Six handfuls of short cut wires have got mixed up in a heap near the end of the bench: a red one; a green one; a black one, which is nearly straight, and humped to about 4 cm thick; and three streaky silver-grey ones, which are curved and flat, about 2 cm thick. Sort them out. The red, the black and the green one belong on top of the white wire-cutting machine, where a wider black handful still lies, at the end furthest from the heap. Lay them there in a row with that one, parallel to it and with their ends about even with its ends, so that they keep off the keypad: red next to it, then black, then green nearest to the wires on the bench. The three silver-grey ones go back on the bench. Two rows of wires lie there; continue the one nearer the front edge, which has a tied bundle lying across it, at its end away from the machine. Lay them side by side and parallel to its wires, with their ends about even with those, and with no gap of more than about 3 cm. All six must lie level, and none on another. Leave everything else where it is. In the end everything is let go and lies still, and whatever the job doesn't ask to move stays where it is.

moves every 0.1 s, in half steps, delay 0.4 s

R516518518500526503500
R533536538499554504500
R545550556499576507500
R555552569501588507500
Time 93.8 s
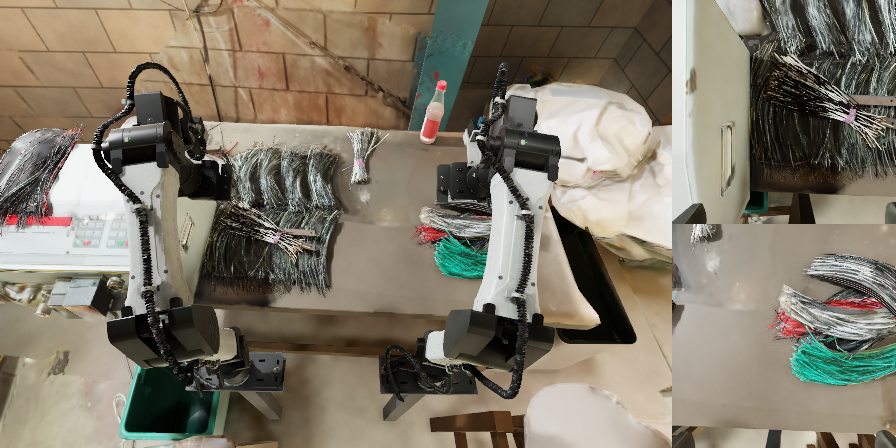C556 R565641365501589546600500498094 L438643367500589545600501498094

R558550572506594506500
R561548572507598504500
R561546569508598503500
R561546569510600501500
R561542566511600500500
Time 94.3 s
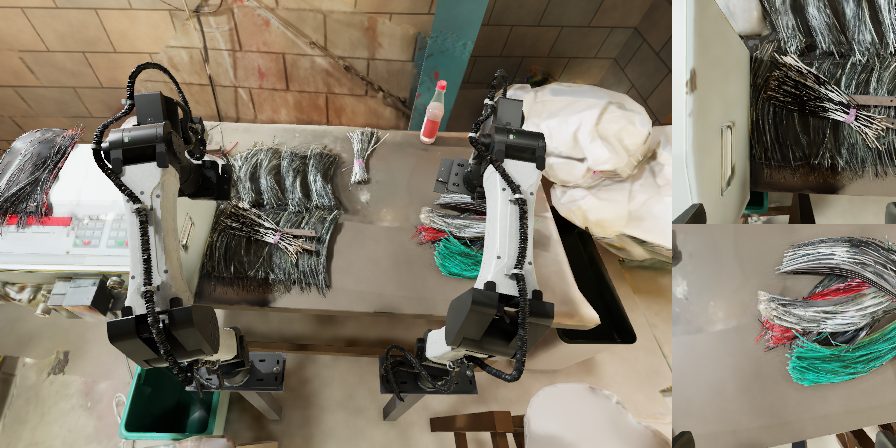C556 R571651373512591540592505461094 L438643367500589545600501498094

R561534569514600497500
R561528569517600497500
R560530568517600494500
R560534562516600496500
R561538555511600494500
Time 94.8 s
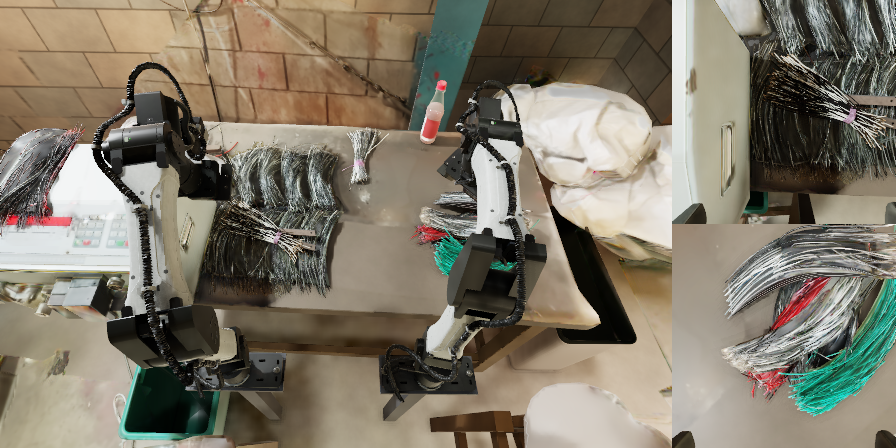C556 R581664385528592526556506417094 L438643367500589545600501498094

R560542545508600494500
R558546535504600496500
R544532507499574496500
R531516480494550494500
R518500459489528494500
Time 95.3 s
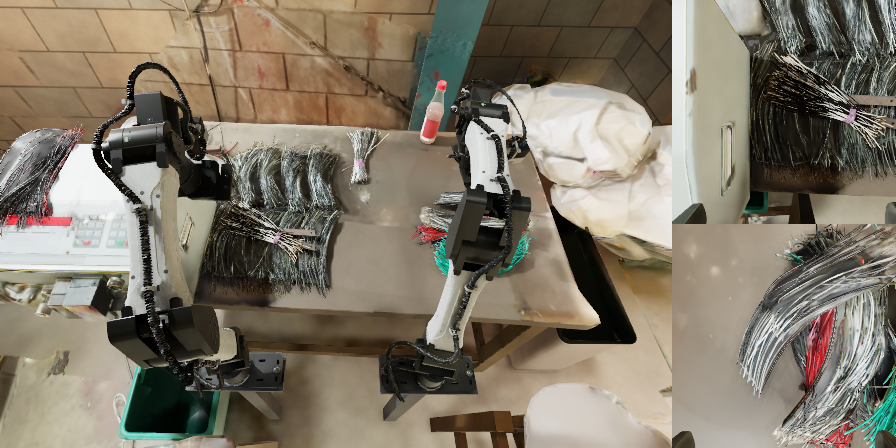C556 R590673403539591517502517401094 L438643367500589545600501498094

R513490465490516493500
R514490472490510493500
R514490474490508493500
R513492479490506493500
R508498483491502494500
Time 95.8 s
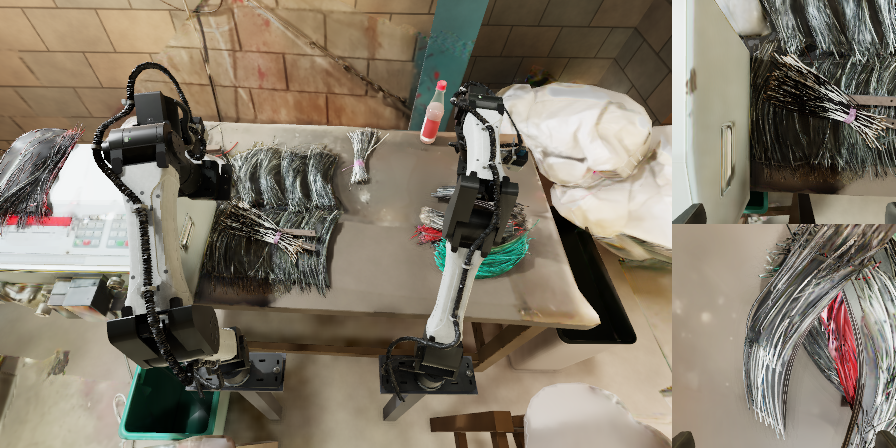C556 R594679407540591508474520406094 L438643367500589545600501498094

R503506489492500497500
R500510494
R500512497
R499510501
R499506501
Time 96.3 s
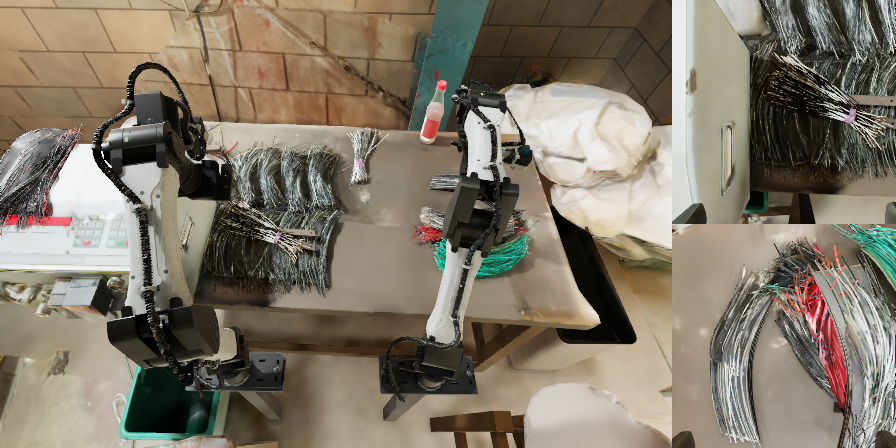C556 R595676404544590504471519406094 L438643367500589545600501498094

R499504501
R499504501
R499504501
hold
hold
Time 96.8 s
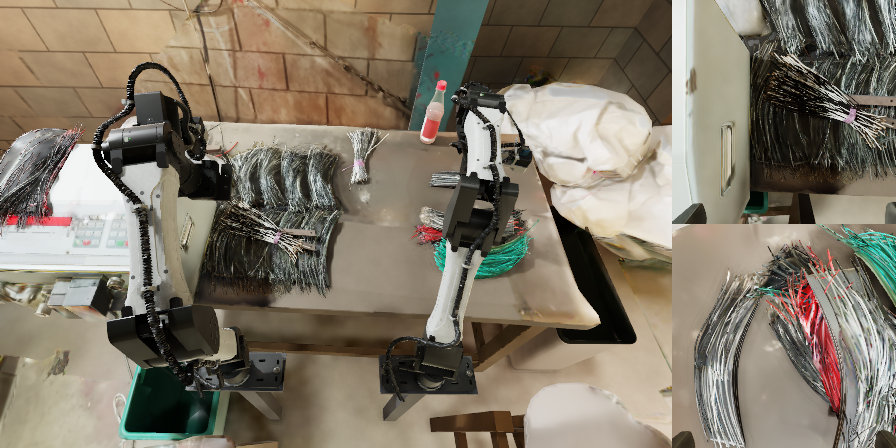C556 R595677403544590502470516406094 L438643367500589545600501498094

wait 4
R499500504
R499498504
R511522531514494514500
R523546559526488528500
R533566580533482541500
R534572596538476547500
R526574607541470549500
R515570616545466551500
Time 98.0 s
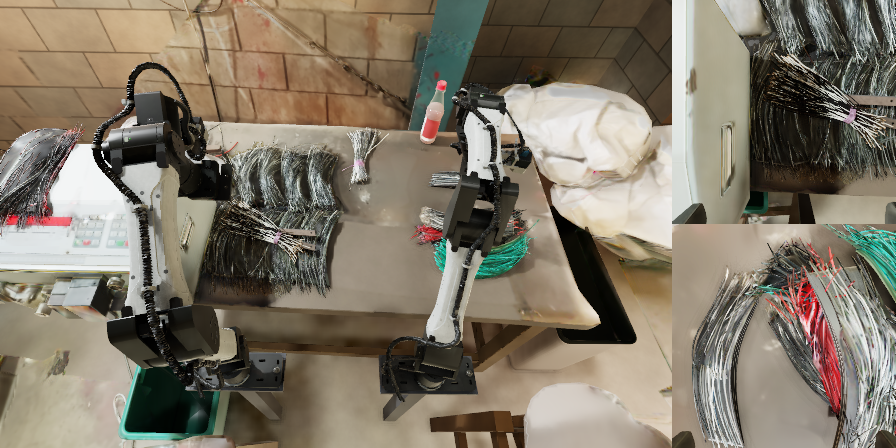C556 R597680405540591504471517406094 L438643367500589545600501498094

R500536593538472538500
R492498571531480522500
R485468550526486511500
R486458542523490506500
R489466534518492504500
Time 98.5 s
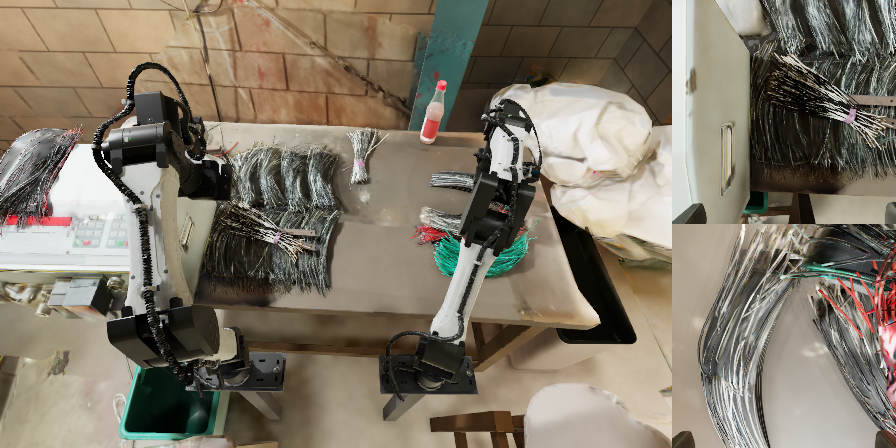C556 R606699417512597521474523406094 L438643367500589545600501498094

R490468530516494501500
R493472524514496500500
R494480517508498500500
R494486509
R496486504
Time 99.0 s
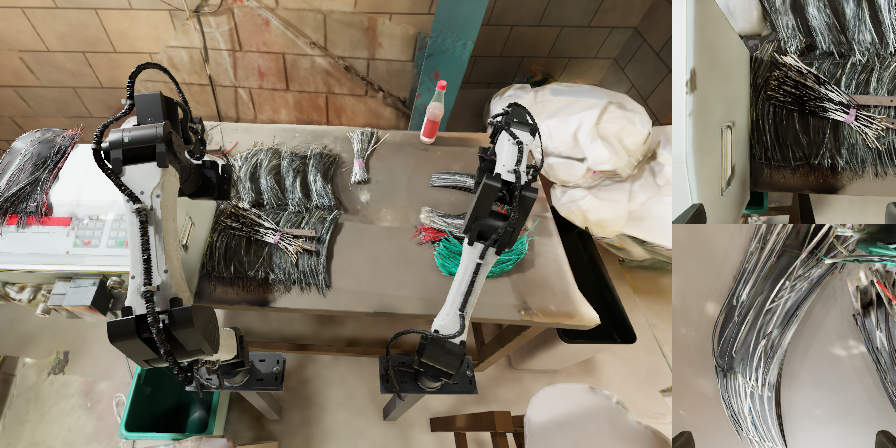C556 R605698421507596528477529407094 L438643367500589545600501498094

R494494500
R496496499
R497496497
R500496497
R501496496
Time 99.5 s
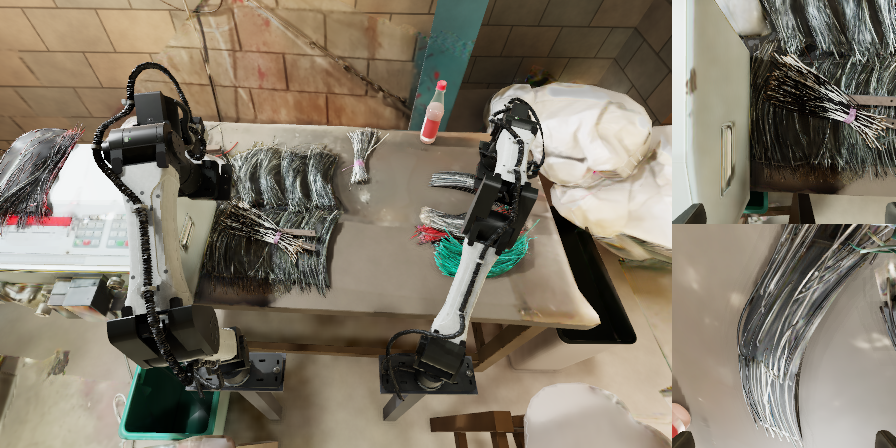C556 R605696423506595532477532408094 L438643367500589545600501498094

R501496496
R501496496
R501496496
R501496496
R501496496
R500496497
R514508503500516500494
R527520507499530501494
R540532511497542500491
R550546515496550499494
R552584510489554503491
R548614500482554507494
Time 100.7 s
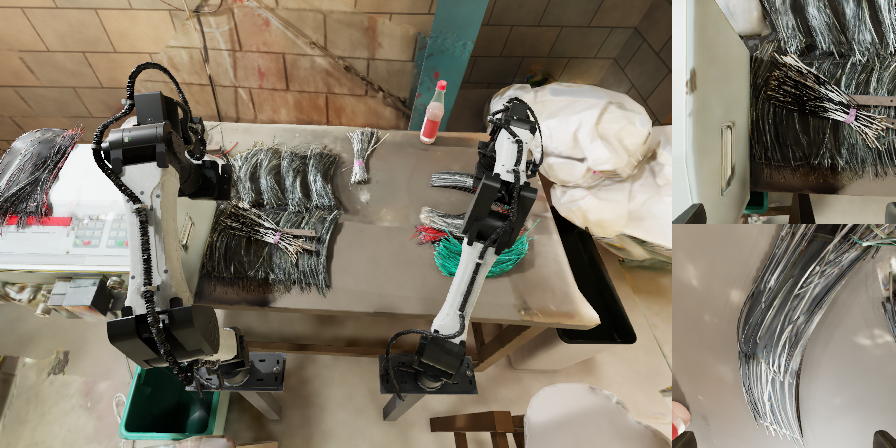C556 R605696424507594532474533409089 L438643367500589545600501498094

R537606491480542509500
R528600483482528507500
R521588479483518506500
R521582482486514503500
R523588483484512501500
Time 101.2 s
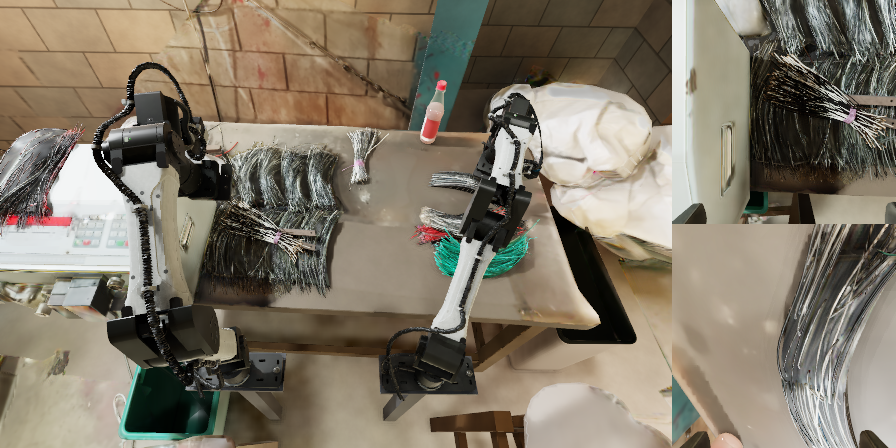C556 R611697430515593534455537419078 L438643367500589545600501498094

R521592484484510501500
R521592487487508501500
R521582487487508501500
R521578487487508501500
R523572491489508500500
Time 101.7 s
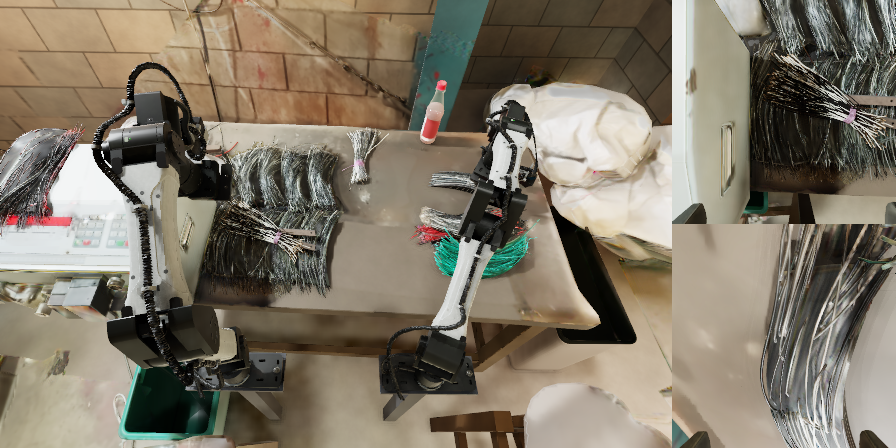C556 R612703430515594530448534421078 L438643367500589545600501498094

R523572491489506500500
R521570487487506501500
R518564484487506501500
R518560482487506501500
R515558479486506503500
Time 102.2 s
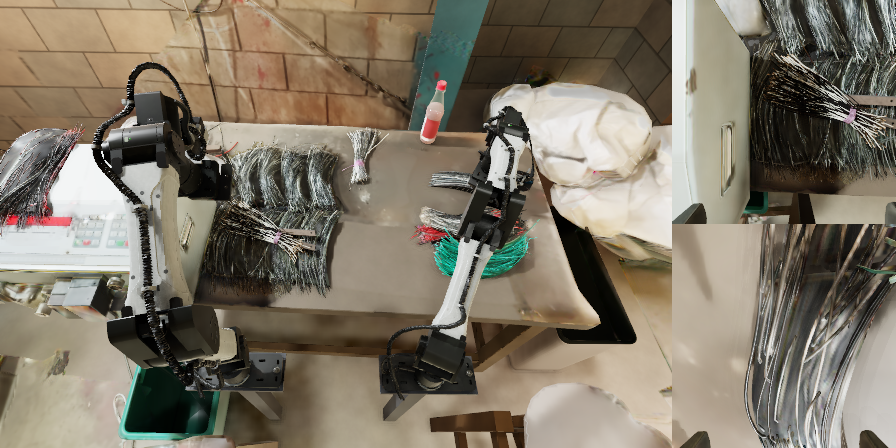C556 R612708430515595528447532421078 L438643367500589545600501498094

R515556479486506503500
R515558479486506503492
R513562473484506504492
R510556473486506503484
R510546482490504501484
